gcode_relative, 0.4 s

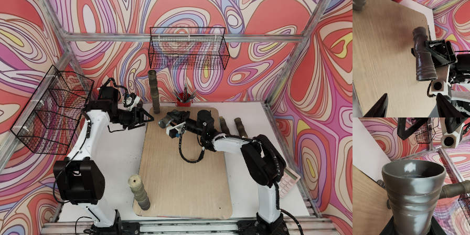R 440 80 220, 48 88 -5, 30 -11 95, 35. L 382 176 263, 26 -74 -61, -18 -66 73, 63. Camera -112 61 894, 63 -2 -78, -2 -100 1

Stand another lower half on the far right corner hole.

T1 G91 G1 X9.3 Y-35.4 Z-3.0 A1.0 B14.1 C-4.0 S29.0
T2 G91 G1 X35.9 Y26.1 Z-34.2 A4.7 B-4.7 C5.0 S55.5
